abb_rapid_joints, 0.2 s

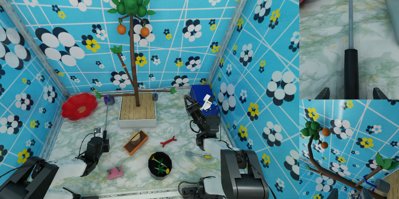R joints -5 81 28 69 -27 77, 397 -266 291, 90 37 24, 34 -24 -91, 29. L joints -26 86 16 31 -20 -16, 318 219 37, 81 0 -59, 0 -100 0, 52. Camera -65 -43 839, 65 -4 -76, -7 -100 -1
T_ROB_R: MoveAbsJ [-5.1,80.9,28.3,69.0,-26.7,76.8], vmax, fine, tool0;
T_ROB_R: g_MoveTo 28.6;
T_ROB_L: MoveAbsJ [-25.5,85.8,16.5,30.9,-20.3,-15.5], vmax, fine, tool0;
T_ROB_L: g_MoveTo 52.1;

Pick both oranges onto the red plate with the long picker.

T_ROB_R: g_MoveTo 29.6;
T_ROB_L: MoveAbsJ [-23.1,92.4,19.7,37.5,-18.0,-13.2], vmax, fine, tool0;
T_ROB_L: g_MoveTo 52.8;
